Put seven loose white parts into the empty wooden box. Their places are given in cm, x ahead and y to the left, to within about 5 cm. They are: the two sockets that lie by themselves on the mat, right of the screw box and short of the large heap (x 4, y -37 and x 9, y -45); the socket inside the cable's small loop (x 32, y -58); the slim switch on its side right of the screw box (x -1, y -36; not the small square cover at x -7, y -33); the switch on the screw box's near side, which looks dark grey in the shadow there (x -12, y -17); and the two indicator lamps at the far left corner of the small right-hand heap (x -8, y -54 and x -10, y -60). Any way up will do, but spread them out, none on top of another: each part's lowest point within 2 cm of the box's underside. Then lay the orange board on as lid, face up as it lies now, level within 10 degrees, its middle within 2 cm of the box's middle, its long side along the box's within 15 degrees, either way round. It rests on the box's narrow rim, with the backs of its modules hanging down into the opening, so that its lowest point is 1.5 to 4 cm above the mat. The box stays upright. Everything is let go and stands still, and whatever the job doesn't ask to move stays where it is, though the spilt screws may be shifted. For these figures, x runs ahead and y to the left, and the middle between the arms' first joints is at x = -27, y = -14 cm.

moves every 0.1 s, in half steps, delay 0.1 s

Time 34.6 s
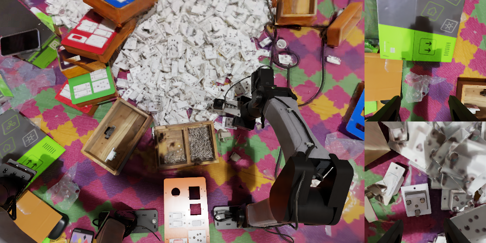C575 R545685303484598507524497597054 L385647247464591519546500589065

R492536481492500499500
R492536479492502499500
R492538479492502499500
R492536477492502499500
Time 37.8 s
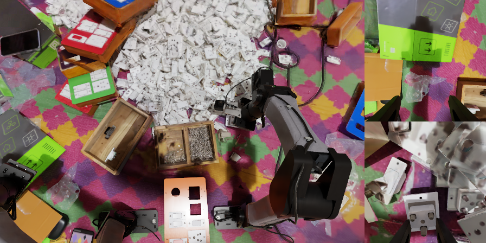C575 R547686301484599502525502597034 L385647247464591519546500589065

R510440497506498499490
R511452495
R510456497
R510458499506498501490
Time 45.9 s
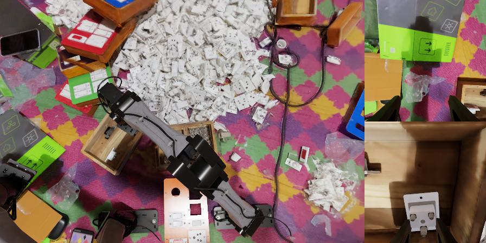C575 R452689299486599508549500587034 L385647247464591519546500589065

hold
hold
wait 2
R500498498498500500514
R500498498498500500509
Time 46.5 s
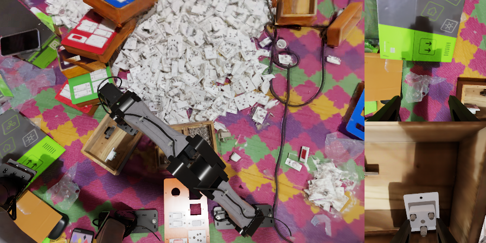C575 R452690299487599509550499587034 L385647247464591519546500589065

R500498498498500500508
hold
hold
hold
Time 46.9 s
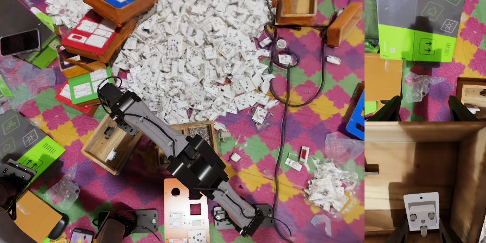C575 R452690299487599509550499587043 L385647247464591519546500589065

hold
R496474500502500502500
R492448499506500505500
R492400499509504509500
R490356499513506513500
R520358500511514513500
R552370499511524511500
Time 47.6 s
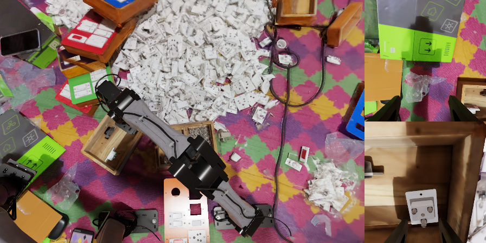C575 R452684299486599509552499586043 L385647247464591519546500589065

R583396498507530507500
R570430499506524503500
R575452510504528500500
R581460510504532500500
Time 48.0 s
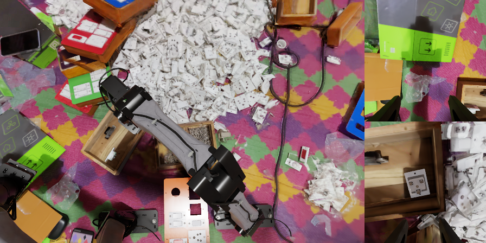C575 R460673298485598513561499579043 L385647247464591519546500589065

R594456507504536500500
R569444513510528503500
R567438517514528505500
R573444511512530505500
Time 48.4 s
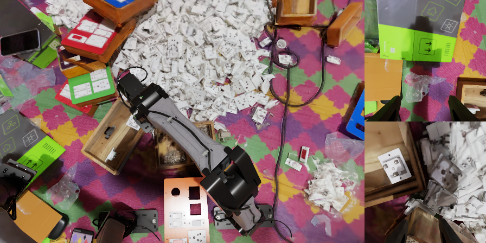C575 R472673298491599512572498569042 L385647247464591519546500589065

R592452507510534503500
R567454515512528505500
R566454519514528505500
R569458515516530506500
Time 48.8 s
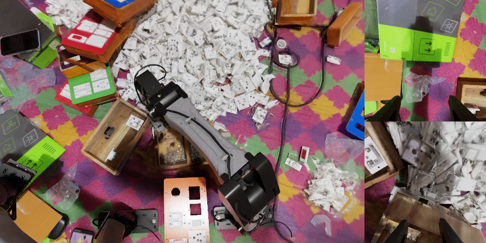C575 R484670298494599513581497558042 L385647247464591519546500589065

R587462513514534503500
R567458517516526504500
R564460521518528506500
R569466517518528506500
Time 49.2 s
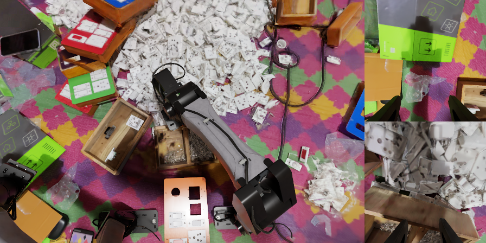C575 R495670299498599514589496546042 L385647247464591519546500589065

R587472513516534504500
R569468517516526504500
R566470519518528504500
R569476517520528504500
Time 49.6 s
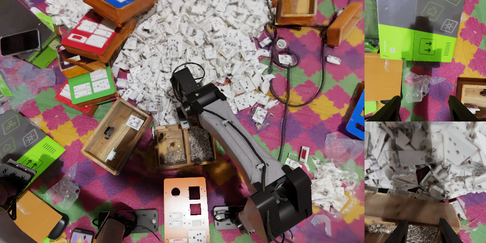C575 R507670300501599515595494532042 L385647247464591519546500589065

R585482515518534504500
R567476517518526502500
R564476521520526502500
R566480519522526502500
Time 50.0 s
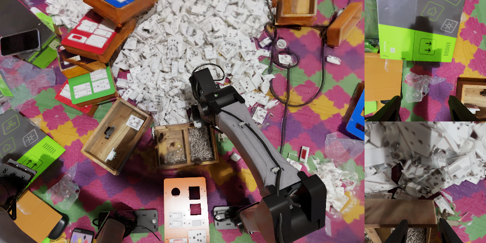C575 R518671300504599516598494518042 L385647247464591519546500589065

R583488514520532502500
R569480517520526502500
R566480521522526502500
R568484521524526500500
